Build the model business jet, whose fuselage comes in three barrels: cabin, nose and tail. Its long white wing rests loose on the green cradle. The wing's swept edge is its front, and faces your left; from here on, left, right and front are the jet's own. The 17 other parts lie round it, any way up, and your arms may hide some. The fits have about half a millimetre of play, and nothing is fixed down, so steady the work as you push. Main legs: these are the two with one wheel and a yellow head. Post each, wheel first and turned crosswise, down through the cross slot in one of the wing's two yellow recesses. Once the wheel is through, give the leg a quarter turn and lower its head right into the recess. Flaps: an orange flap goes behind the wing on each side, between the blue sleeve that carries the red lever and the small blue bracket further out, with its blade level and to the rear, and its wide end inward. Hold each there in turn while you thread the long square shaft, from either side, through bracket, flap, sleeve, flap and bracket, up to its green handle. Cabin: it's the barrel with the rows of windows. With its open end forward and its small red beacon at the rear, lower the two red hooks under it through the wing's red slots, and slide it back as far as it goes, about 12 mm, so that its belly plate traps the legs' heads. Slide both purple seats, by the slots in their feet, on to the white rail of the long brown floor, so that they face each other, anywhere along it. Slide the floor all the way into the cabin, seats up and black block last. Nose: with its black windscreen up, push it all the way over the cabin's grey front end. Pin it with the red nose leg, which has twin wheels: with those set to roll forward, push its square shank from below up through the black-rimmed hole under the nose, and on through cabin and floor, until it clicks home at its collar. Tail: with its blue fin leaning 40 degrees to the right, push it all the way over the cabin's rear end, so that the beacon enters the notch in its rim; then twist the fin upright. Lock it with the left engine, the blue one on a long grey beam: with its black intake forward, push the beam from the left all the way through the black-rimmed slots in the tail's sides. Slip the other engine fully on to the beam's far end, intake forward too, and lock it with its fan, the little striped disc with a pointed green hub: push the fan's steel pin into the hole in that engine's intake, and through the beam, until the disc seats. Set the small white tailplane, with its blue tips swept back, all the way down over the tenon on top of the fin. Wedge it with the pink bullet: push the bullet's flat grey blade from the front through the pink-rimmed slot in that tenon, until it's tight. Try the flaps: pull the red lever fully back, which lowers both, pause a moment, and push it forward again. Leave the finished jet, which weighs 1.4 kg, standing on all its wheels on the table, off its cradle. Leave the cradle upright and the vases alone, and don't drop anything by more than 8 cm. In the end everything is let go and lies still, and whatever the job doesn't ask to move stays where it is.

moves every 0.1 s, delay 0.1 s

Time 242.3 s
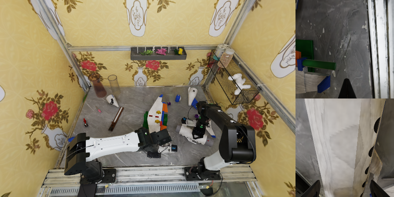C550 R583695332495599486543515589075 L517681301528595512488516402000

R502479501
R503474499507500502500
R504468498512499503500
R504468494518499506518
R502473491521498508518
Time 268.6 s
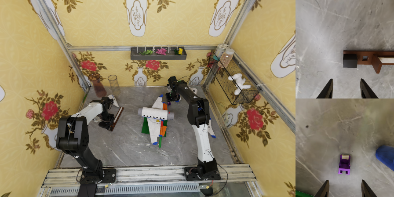C550 R549699406494597523598500522049 L435698347502600497528502596041

R501496500 L495490505504500503500
R501496500 L496492501502500503500
R501496500 L498494500
R501496500 L498495499
R500496500 L500497499
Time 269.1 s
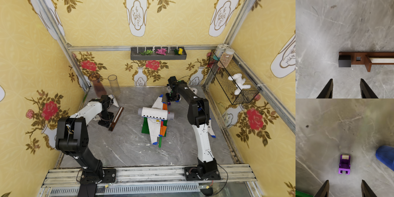C550 R549699406494597523597500522049 L433696349498600500527500596041

R501497500
R501497501
R500497501
R500497501
R500498500
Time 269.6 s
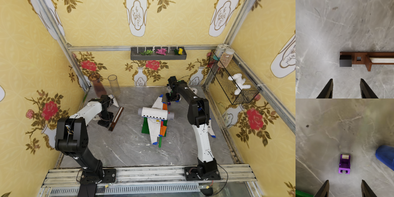C550 R549698406494597523597500522049 L433696348498600500527501596041

R501499500
hold
L500512500
L500522500
L500526499
L500530498
L501529499
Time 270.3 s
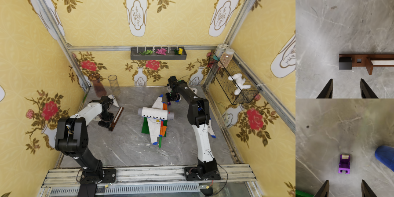C550 R549698406494597523597500522049 L433699348498600501527499596041

L501529500499501499500
L500527499
L500524499
L501523498
L501523497
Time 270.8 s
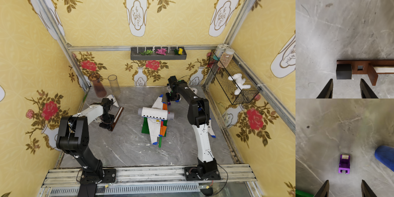C550 R549698406494597524597500522049 L433704349498600503527498596041

L501524496497501499500
L501522496497501499500
L501519496497501499500
L501516495497501499500
L501514495497501499500
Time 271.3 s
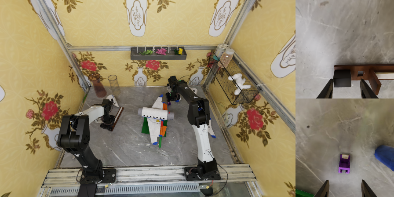C550 R549698406494597524597500522049 L433707350498600503527497596041

L500514494496501499500
L500514493496501499470
L500512494497501499470
L501507496498500499483
L501506496498500499487
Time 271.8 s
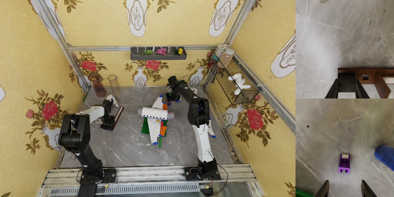C550 R549698406494597524597500522049 L433709349498600501528499596025

L501506495498500499487
L501506496498500499487
L501506495
L501506495
L501506495
L501506495
L501506495
L501506495
L500506495
L501506495
L501506495
L500506495
L500506495
L500506495
L500506495
R498511501500504500500 L500506495
R496521501500507500500 L500506495
R496524501500508500500 L500506495
R495523503500508501500 L500506495
R494521506501507501500 L500506495
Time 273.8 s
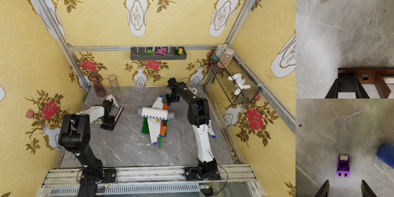C550 R550703405496597524598500518049 L433709349498600501528499596025

R495521506501506501500 L500506495
R496524503499505500500 L500506495
R497526501498504499500 L500506495
R497527501497503499500 L500506495
R498530501497502499500 L500506495
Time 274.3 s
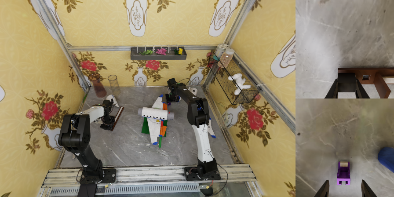C550 R549703408496596528599500513049 L433709349498600501528499596025

R499532500496502499500 L500506495
R499532499496502499500 L500506495
R499529498495502499500 L500506495
R499527497495502499500 L500506495
R499525497496501499500 L500506495
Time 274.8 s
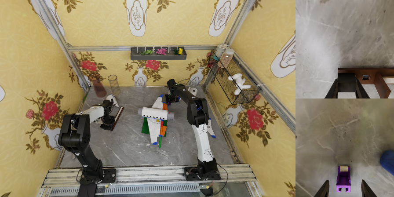C550 R549706409496596528599500512049 L433709349498600501528499596025

R499522498496501499500 L500506495
R499522498496501499460 L500506495
R499521497496501499460 L500506495
R499518498497501500479 L500506495
R499517498497501500488 L500506495
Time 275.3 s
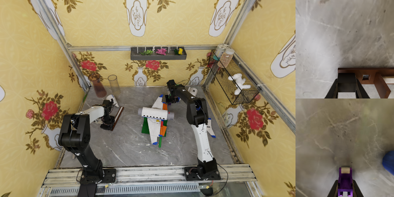C550 R549707409496596527599500512022 L433709349498600501528499596025

R499517498497501499488 L501506495
R499516497497500499488 L501506495
R500516496497500499490 L500506495
R500516495496500499490 L500506495
R500516495496500499490 L501506495
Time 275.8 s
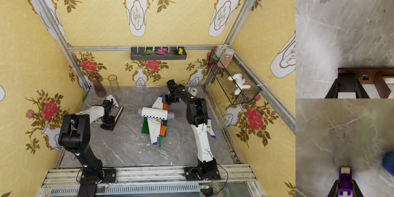C550 R549707409496596528599501511022 L433709349498600501528499596025

R500516495496500499490 L500506495
R500516495496500499490 L500506495
R500516495496500499490 L500506495
R500516494496500499490 L500506495
R500516494496499499490 L500506495
R500517494496499499490 L500506495
R500516494496499499490 L500506495
R500516494496499499490 L500506495
R500516494496499499490 L501506495
R500516494496499499490 L500506495
R500504494496499499490 L501494495
R500492494496499499490 L501481495
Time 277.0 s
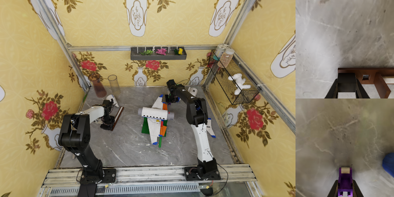C550 R549707410496596528599501511022 L433709349498600501528499596025

R508483485495504498490 L502477494499508499490
R516474476495509497490 L503474492499515499490
R517472476496509497490 L503476494500515499490
R525468467495512495490 L504478496502516499490
R530464464497514495490 L504481498503517499490
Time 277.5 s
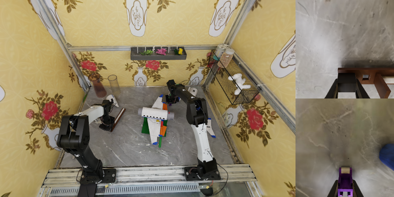C550 R551707405501597522600498504022 L433706345499600497539503592025

R532460463498516495490 L504482499504518499490
R533457463500517495490 L504484498503519499490
R534454468503518495490 L504486496503520499490
R534454468505519495490 L505488495502520499490
R533456466505519495490 L506488495502520499490
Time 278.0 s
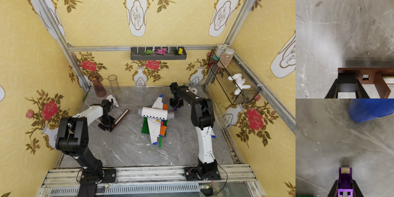C550 R561703390512598513599490486022 L433704344499600498557502582025

R531459464505518495490 L507487497503521499490
R531462461505518495490 L507488498503521499490
R523466473505514496490 L506488499503516499490
R522469472505514496490 L505488500503515499490
R522471469505514495490 L506488500503516499490
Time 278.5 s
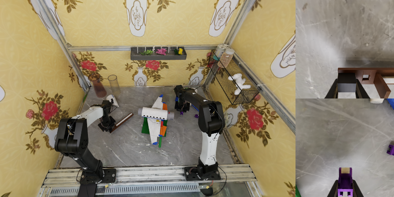C550 R570698378520597510594484469022 L434704343499600498572502569025

R525473459504516495490 L506488499503519499490
R520472471506512496490 L506488499503515499490
R514474475507511497490 L507487500503518499490
R508479474507510498490 L507487501503522499490
R506484468506510498490 L508487502503526499490
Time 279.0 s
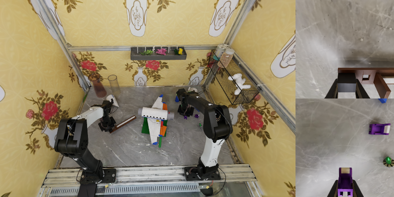C550 R575697365526596506588480457022 L435703342499600497584502554025

R505484467507510498490 L509486503503528499490
R498485471510509500490 L510486505503529498490
R493487473511508502490 L510486507503530498490
R490490474512508503490 L510485511504530498490
R488491476513508504490 L511485514504530498490
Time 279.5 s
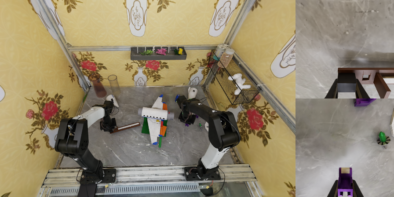C550 R574699351527596506583480448022 L437703342499600497597502524025

R484492482514507506490 L512486515504531498490
R482491488515505508490 L513489515503531498490
R479491493516504509490 L513491515502531498490
R477491494516504511490 L513491515502530498490
R482502497513503509490 L513491517502530498490
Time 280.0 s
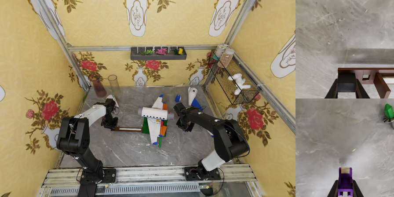C550 R568701344522596516582490443022 L439702346499600498599501489025

R488513501511503508490 L514490518502530497490
R494510504508502506490 L514490520502530497490
R495501506507502505490 L515491520502531497490
R494493508506501504490 L516491520502531497490
R496491505505500503490 L516491521501531498490
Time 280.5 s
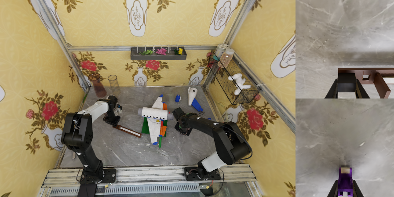C550 R565706343519596521581498441022 L442701353499600499590500456025

R497492502504500503490 L516491522501530497490
R498492501503500502490 L516491523501530497490
R498492501503500502490 L516491523501530497490
R499492500 L517491523501531497490
R499494500 L518492524501531497490
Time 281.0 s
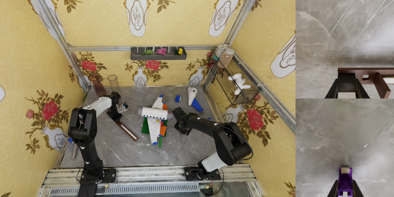C550 R565705344517596524580501441022 L445701362499600500570500428025

R500497499 L518493522501529497490
R501501498 L515494516500523497490
R501501498 L512498508500516497490
R501501498 L510501503500510497490
L509503502500507497490
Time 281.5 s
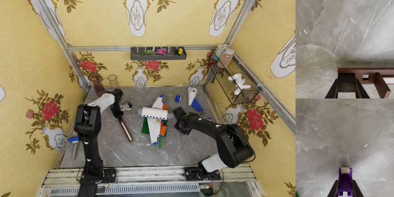C550 R565704344516596525580502441022 L447702368500600500550500414025

L510506503500505497490
L510507503500504497490
L510508503500504497490
L509507502501503497490
L510505502501503497490
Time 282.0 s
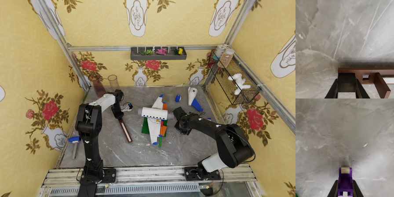C550 R565704344516596524580501441022 L447705368499600499547500412025

L509502502501503497490
L509500503501502497490
L509499502501502497490
L509499501500502497490
L509498500500502497490
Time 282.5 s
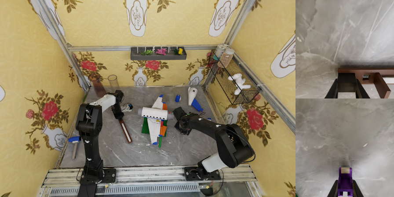C550 R565704344516596524580501441022 L447706369500600500547500412025

L509498500500502497490
L508498500
L505498501
L502498502
L501498502
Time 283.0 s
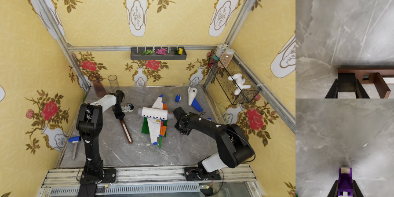C550 R565704344516596524580501441022 L449706368502600499545499411025

L500498502
L500498502
L500498502
L500498502
L500498502
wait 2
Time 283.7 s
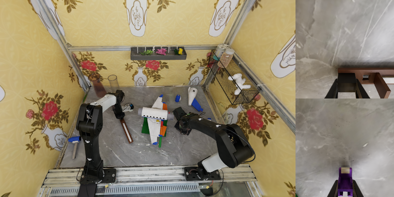C550 R565704344516596524580501441022 L450706369502600500545499411025

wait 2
R500503501 L499504499
R501506501 L499506499
R501506501499501500490 L499507499
R500508502 L498510499
R500509503 L496512498
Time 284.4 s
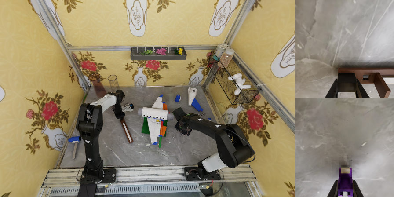C550 R565705343517596523580500441022 L450706369502600500545499411025

R500510503 L496512498
R500508503 L496511496
R500505503 L498508497
R500504503 L498507496
R500504503 L498506496
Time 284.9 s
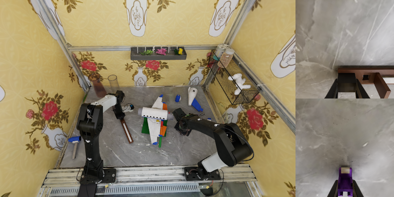C550 R565707343517596523580500441022 L450708370503600501545500411025

R500504503 L497506496
R500504502 L498505497
R500502502 L499503499
L499502500
L499502499
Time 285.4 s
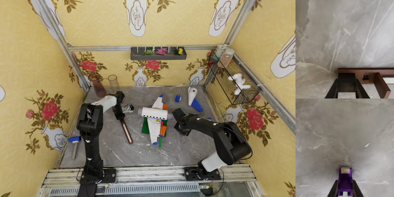C550 R565708344517596523580500441022 L450709369502600500544499410025

L499502499
L499502498
L499502498
L499502498
L499502498
L499502498
L499502498
L499502498
R500500500500500501518 L499502498
R500500500500500501518 L499502498
R500500500500499501514 L499501498
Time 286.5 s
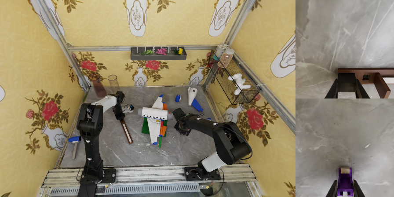C550 R565708344516596523580501440038 L450709369502600500544499410025

L499502498
R496487496 L499502498
R494475492 L499502498
R499471480495499504500 L499502498
R504470471491500508500 L499502498
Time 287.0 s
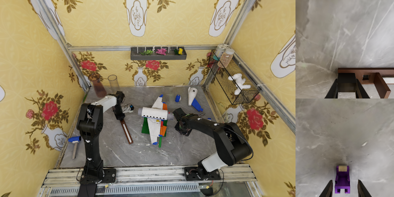C550 R565705342515596522580500440038 L450709369502600500544499410025

R510479466485500512510 L499502498
R513488464480499514510 L499501498
R509493475477497516506 L499501498
R502492486477495517500 L499502498
R496491505478494518500 L499501499
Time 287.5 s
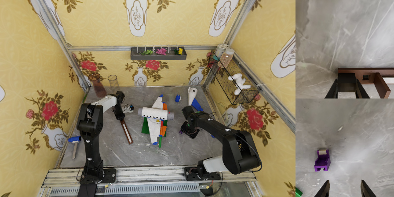C550 R571700334500600500577500436048 L450709369502600500544499410025

R493493514478494519500 L499501499
R493494510483495514500 L499502498
R492493508487495512500 L499501499
R492491504489496509500 L499501499
R492491507490497508500 L499501499
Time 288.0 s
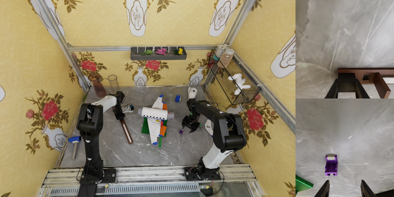C550 R570700341486597482579500438048 L450709369502600500544499410025

R494493508491498507500 L499501499
R495494504492498506500 L499501499
R496494502492498505500
R496494501493498505500
R496493501493499504500
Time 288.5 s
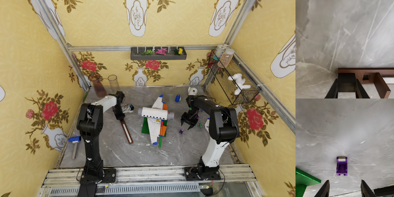C550 R569700347481595475579500439048 L450709369502600500544499410025

R496494501493499504500
R497494500494499504500 L499501499
R497494497494499503500 L499501499
R498494494495499503500
R498494494496499502500
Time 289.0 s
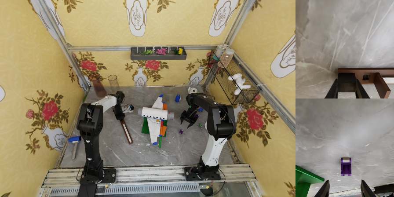C550 R568699349479594472580500439048 L450709369502600500544499410025

R498495494496499502500 L499501499
R498495495497499502500 L499501499
R498496496497499501500
R499498497
R499499498
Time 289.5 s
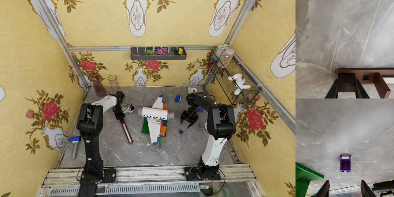C550 R568698348478593470580500440048 L450709369502600500544499410025

hold
hold
L499501499
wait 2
R497511498
R494520495
R494524494 L499502499
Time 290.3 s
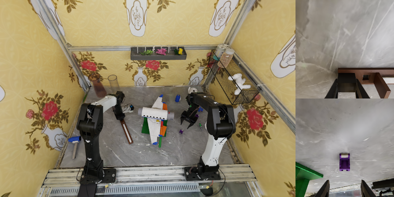C550 R568699347478592469580499440048 L450709369502600500544499410025

R493525493
R493523496502501501500
R494521498 L499501499
R494518498 L499501498
R494516499 L499501498
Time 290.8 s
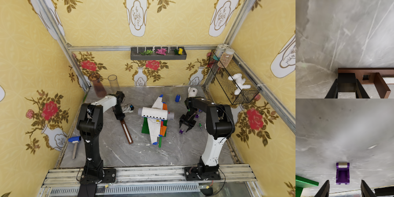C550 R566706344477592469580500441048 L450709369502600500544499410025

R494515498 L499501499
R495515497 L499501499
R495515496
R496513496
R497510497
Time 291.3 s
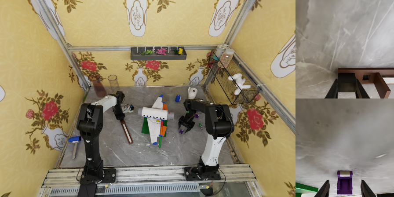C550 R565710344477592469580501441048 L450709369502600500544499410025

R497507498
R497506498
R498506497
R498506497499501499461
R498505497499501499461
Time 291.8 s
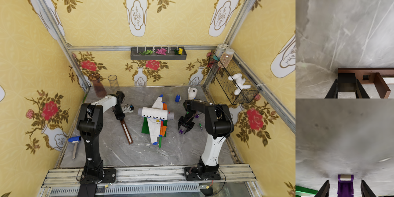C550 R565711344477592470580501440030 L450709369502600500544499410025

R499503499500501500479
R499502499500500500488
R499502499500500500488
R499502499500500500488
R500502499
R500502499
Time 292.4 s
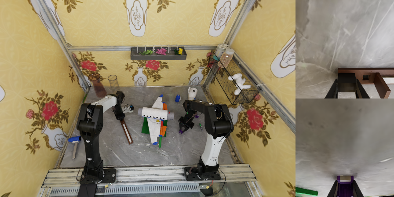C550 R565711343476592470579500439022 L450709369502600500544499410025

R500502499
R500502499
R500502499
R500502499
R500502499
R500502499
R500502499
R500502499
R500502499
R500502499
R500502499
R500489499
R500477499
R503468503506497496490
R507460508513494492490
R510456517520492489490
R513458521523491487490
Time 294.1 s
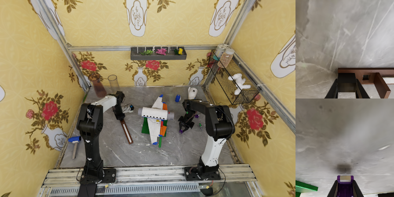C550 R564705344481595476582502443022 L450709369502600500544499410025

R515463522524491486490
R515466524525491485490
R514464526526491485490
R514462526527491485490
R511459528528492486490
